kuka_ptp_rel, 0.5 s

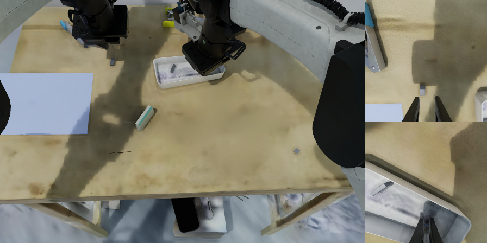R joints 30 144 128 -62 0 -7, 464 -44 20, 17 10 -98, 60 -80 2, 8. L joints -18 140 126 -65 -2 -19, 501 158 51, 21 -3 -98, 2 -100 3, 20. Camera 57 5 555, 45 0 -89, 0 -100 1

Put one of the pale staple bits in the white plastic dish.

R: PTP_REL {A1 -0.03, A2 -0.17, A3 -0.17, A4 -0.06, A5 -0.05, A6 -0.13}
R: GRIP(1.1)
L: PTP_REL {A1 -0.01, A2 -0.33, A3 -0.50, A4 0.23, A5 0.02, A6 -0.02}
L: GRIP(21.0)
